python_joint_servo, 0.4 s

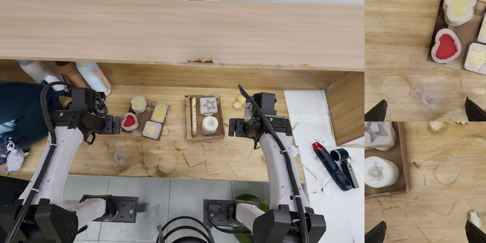R joints -5 79 67 -58 0 -2, 303 -266 163, 34 -1 -94, -3 -100 0, 91. L joints 4 78 66 -58 1 2, 299 262 162, 34 1 -94, 3 -100 0, 91. Camera 20 -33 852, 41 1 -91, 3 -100 1
right.servo_j([-0.081, 1.387, 1.163, -1.010, -0.006, -0.040])
right.gripper.move(0.091)
left.servo_j([0.069, 1.367, 1.146, -1.010, 0.023, 0.037])
left.gripper.move(0.091)

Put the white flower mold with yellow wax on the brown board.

finish()
